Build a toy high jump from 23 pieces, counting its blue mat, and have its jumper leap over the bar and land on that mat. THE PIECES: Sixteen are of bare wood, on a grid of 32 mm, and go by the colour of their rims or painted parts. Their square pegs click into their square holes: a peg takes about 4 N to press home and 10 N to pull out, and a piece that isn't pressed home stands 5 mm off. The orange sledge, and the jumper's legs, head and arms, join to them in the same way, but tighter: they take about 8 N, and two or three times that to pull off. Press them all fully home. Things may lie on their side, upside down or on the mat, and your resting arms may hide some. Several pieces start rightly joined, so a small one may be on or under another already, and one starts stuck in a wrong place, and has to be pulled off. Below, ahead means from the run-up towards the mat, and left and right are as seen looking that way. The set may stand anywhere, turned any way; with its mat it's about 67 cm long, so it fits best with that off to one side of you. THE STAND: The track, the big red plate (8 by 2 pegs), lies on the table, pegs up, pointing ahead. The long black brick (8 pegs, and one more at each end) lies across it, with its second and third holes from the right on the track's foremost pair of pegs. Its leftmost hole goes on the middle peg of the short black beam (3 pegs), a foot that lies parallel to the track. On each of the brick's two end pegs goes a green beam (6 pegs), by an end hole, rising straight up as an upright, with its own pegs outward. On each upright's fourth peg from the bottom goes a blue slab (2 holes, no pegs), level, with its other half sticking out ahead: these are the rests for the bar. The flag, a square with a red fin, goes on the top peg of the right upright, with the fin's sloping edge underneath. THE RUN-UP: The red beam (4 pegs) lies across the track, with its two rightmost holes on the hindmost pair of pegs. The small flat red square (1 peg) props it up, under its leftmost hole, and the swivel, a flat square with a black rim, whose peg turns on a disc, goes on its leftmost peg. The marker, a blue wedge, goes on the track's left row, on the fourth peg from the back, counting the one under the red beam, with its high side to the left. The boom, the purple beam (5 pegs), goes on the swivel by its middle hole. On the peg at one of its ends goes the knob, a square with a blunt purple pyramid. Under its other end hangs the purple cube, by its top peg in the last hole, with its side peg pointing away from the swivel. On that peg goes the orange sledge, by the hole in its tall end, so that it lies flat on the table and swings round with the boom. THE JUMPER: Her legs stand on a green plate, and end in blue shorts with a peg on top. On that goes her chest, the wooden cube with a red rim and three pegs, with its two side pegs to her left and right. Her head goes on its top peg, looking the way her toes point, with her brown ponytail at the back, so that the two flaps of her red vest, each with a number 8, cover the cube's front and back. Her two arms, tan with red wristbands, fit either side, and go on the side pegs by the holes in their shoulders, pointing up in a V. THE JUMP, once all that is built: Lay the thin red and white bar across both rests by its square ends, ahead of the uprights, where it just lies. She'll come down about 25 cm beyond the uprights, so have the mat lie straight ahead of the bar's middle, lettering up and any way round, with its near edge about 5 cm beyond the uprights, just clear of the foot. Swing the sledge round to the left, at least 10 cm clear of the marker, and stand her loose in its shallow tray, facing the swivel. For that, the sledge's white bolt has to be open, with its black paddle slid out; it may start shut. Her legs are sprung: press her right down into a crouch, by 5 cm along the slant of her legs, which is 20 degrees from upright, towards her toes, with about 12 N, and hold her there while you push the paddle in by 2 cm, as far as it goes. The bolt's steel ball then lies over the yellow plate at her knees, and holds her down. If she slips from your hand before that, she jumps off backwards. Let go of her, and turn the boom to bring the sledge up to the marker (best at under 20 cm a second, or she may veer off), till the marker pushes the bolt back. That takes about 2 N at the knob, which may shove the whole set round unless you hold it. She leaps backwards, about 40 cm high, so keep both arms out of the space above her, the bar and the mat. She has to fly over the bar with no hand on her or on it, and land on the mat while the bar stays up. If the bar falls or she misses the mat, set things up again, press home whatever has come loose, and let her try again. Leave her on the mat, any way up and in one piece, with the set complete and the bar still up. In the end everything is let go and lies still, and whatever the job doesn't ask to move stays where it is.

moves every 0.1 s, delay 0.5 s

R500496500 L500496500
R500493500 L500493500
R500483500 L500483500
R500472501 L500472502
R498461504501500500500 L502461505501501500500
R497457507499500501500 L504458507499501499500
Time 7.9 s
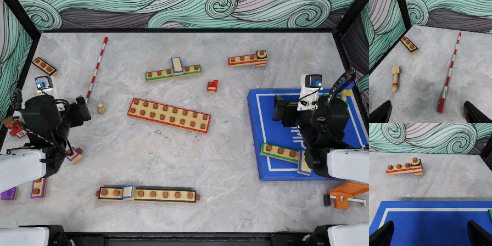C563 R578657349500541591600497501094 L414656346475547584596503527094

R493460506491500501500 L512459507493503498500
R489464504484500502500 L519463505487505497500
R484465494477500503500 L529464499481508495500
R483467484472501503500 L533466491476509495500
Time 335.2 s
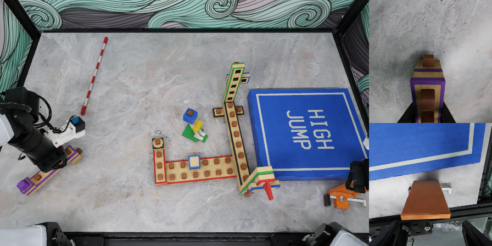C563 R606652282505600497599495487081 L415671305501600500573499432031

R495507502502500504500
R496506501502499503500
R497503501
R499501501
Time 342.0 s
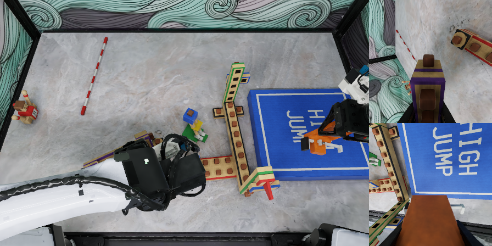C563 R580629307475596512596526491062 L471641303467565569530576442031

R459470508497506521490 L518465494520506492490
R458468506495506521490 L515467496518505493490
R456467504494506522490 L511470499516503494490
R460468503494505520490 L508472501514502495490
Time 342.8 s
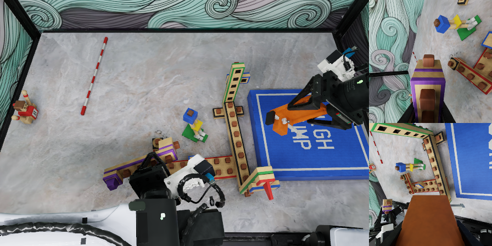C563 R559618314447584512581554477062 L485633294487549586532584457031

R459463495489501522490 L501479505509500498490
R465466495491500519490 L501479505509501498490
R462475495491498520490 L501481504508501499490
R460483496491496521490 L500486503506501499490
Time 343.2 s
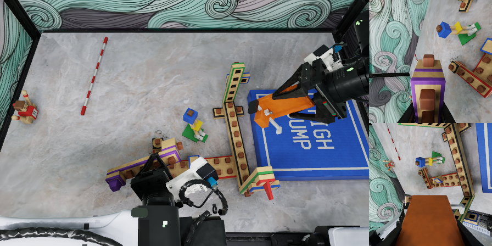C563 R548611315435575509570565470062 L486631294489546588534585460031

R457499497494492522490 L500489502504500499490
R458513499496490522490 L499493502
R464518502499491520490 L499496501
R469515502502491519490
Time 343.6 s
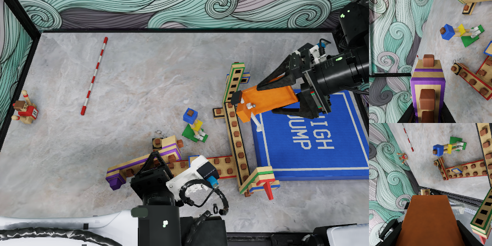C563 R539605314424565502559571462062 L487629294489543589534586462031

R474508501505492518490
R478504500505493516490
R481502499505493514490
R483500498505494513490
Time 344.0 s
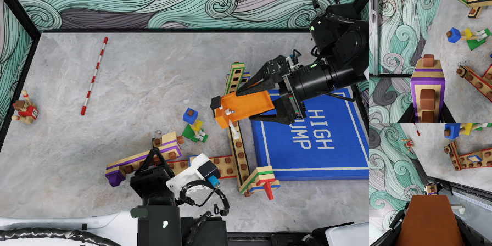C563 R528610312415553491551575458062 L487626295490539591534588466031

R486498498504495511490
R488497497504495510490
R489495497504496510490
R489496496503495510490
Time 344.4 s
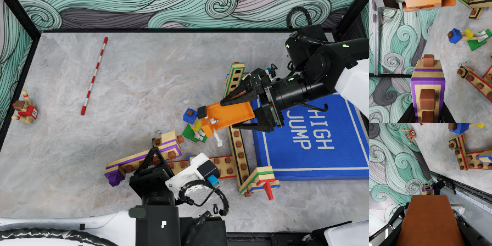C563 R522617312411543485546580460062 L487626295490539592535588467031

R490497495503495509490
R490496495503495509490
R491495495503496508490
R492493496502497508490
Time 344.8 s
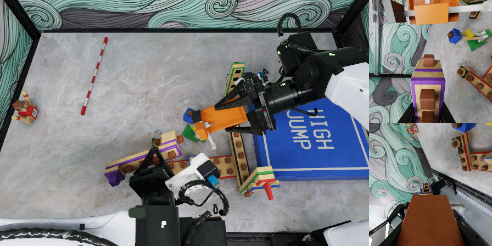C563 R519620312410539483543582463062 L487626295490539592535588467031

R493491497502497507490
R494490497502498507490
R495490497501498506490
R495490497501498506490
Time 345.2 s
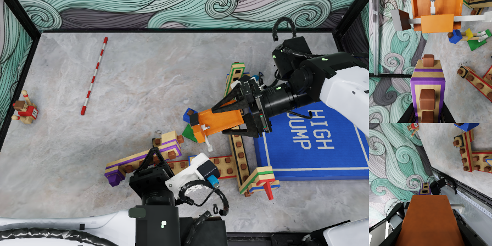C563 R518622311409537481541584464062 L487626295490539592535588467031

R496490497501498505490
R497492498501498504490
R499494499
R500496500
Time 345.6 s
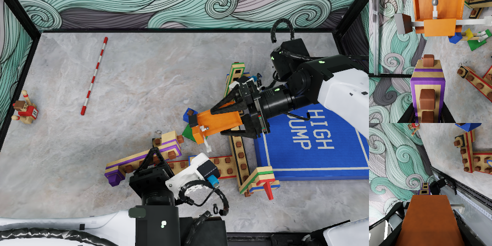C563 R517623311409536481540585465062 L487626295490539592535588467031

R500497501
R500498501
hold
hold
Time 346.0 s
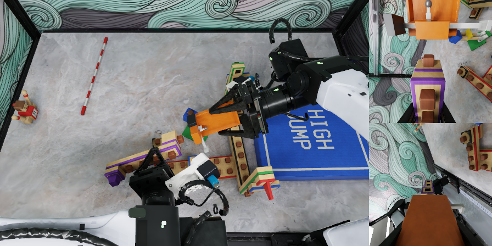C563 R516621310407532479537586465062 L487626295490539591535587466031

hold
hold
hold
hold
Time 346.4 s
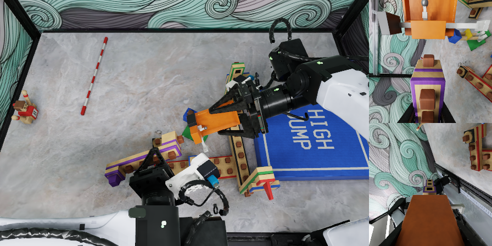C563 R516621310407531479536587467062 L487626295490540591535587466031

R496502500501500499490
R493503500
R492503500502500500490
R492504500
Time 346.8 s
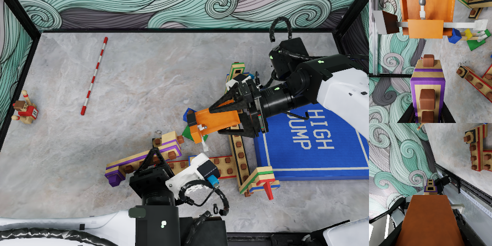C563 R516620310407531479536587467062 L487626295490540591535587466031

R493506499
R494505498
R495503498
R496502498
R497502498
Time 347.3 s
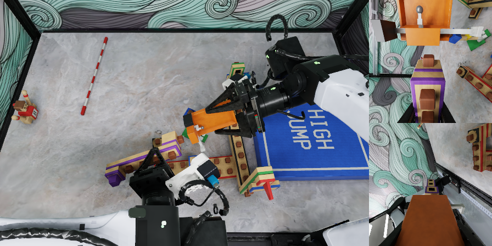C563 R514620310407530478536588469062 L487626295490540591535587466031

R498502498
R500502499
R501502498501502498490
R501503498
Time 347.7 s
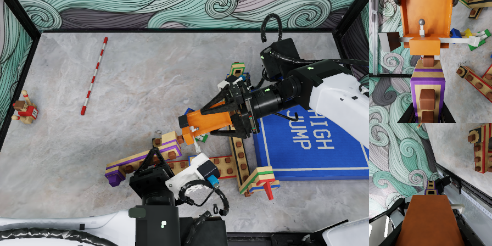C563 R512621310407530478536588468062 L487626295490540591535587466031

R501503498501502498490
R501502499
hold
hold
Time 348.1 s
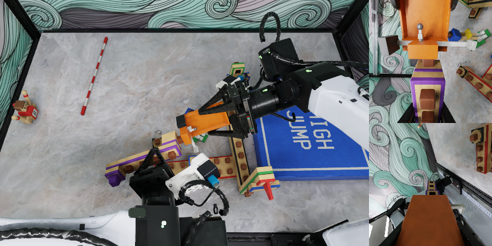C563 R511621310407529478535588468062 L487626295490540591535587466031

hold
hold
hold
hold
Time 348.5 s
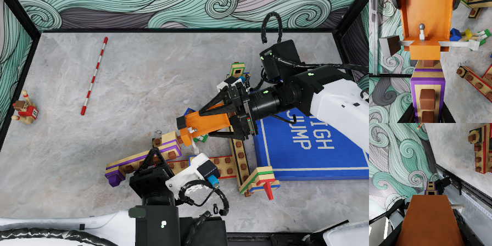C563 R511621309407531479536588468062 L487626295490540591535587466031

hold
hold
R501501499
R501503500
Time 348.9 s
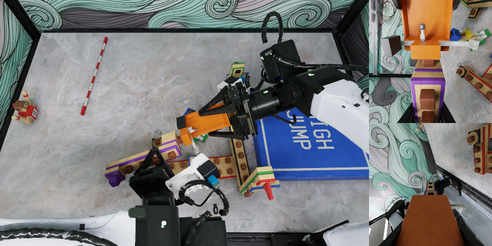C563 R511622309407531480536588468062 L487626295490540591535587466031

R501503500
hold
hold
hold
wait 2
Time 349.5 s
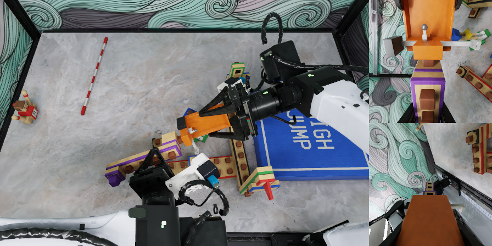C563 R511622309407532480537587468062 L487626295490540591535587466031

R499500500
R497500500 L501499501500500499490
R495501498 L504497501501500497490
R493501497500501499490 L506495501502500496490
R491502495 L512491501504501492490
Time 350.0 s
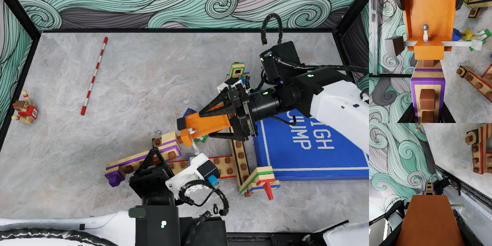C563 R511623309407532480537587468062 L487626295490540591535587466031

R489504495499500498490 L517487502507501488490
R488506494498499497490 L521482503509501485490
R488508493498498496490 L525477504511501482490
R487509492498497496490 L529472504513501478490
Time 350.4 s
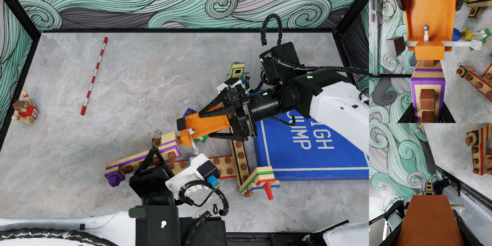C563 R511623309407531480536588468062 L487626295490540591535587466031

R488511491498497496490 L532468504514501475490
R487512489497496496490 L536464504516501472490
R486513487497496496490 L539460504518501469490
R486513487497496496490 L539460504517501469490
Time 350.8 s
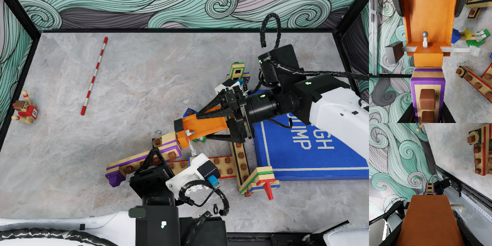C563 R509623308407531481536588469062 L487626295490540591535587466031

R486513488497496496490 L539460504517501469490
R486512488497496496490 L539460504517501469490
R486512488497496496490 L539460504517501469490
R490508493498498497490 L532467504515501474490
R495503498499499498490 L526473503512501479490
R499500501499500498490 L520480503509500484490
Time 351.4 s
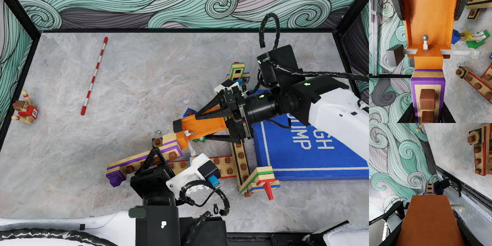C563 R509623308407531481536588469062 L487626295491540591535587466031

R503497503500501499490 L514485503507500488490
R503497503 L514486503506500489490
R502497503 L509490502505500492490
R501497503 L504492502503500495490
R501497502 L500494501502499497490
R500497502 L498496501502499499490
R500497502 L496498501501499500490
R500497502 L494500500500499501490
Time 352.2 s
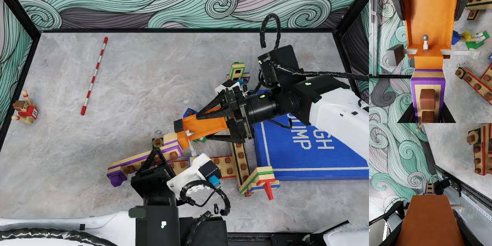C563 R510623308407531481536588468062 L488626295491540591536587466031

R500498502 L494500500
R498498502 L494500500
R496500501 L494500500
R496500501 L495500500
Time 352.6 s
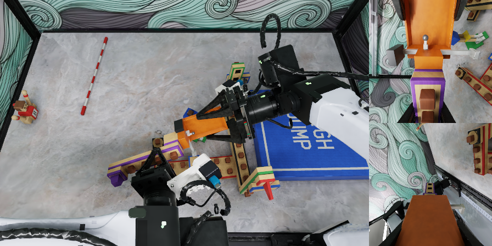C563 R510623308407531481536588468062 L488626295491540591536587466031

R497500502 L496499500
R497500502 L497499500
R498500502 L497499500
R498500502 L497499500
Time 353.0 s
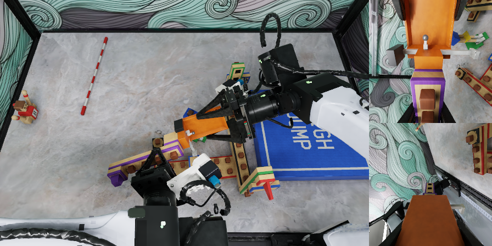C563 R510623308407532481537587468062 L488626295491540591536587466031

R498500502 L497499500
R498500502 L497499499
R499500502 L498500499
hold
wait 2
